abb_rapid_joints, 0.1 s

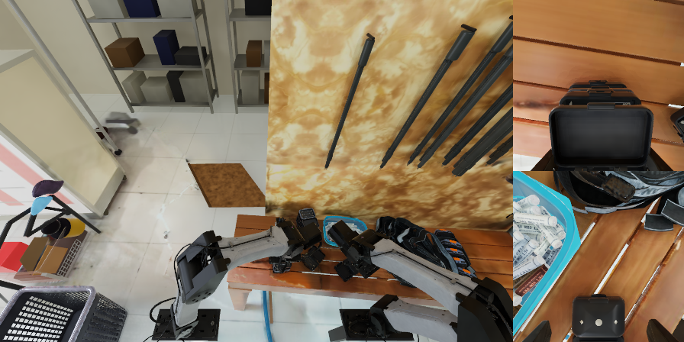R joints 29 71 38 -58 30 90, 189 -300 77, 23 -43 -87, -87 -49 1, 74. L joints -64 111 85 -60 -12 -68, 199 -13 84, 22 3 -98, 8 -100 -2, 61. Camera -79 67 854, 67 1 -74, 0 -100 -2
T_ROB_R: MoveAbsJ [29.5,70.7,38.3,-58.3,29.8,90.3], vmax, fine, tool0;
T_ROB_R: g_MoveTo 73.7;
T_ROB_L: MoveAbsJ [-63.9,111.0,85.0,-60.3,-11.9,-68.0], vmax, fine, tool0;
T_ROB_L: g_MoveTo 61.5;

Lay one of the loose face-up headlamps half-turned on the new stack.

T_ROB_R: g_MoveTo 73.6;
T_ROB_L: g_MoveTo 54.4;
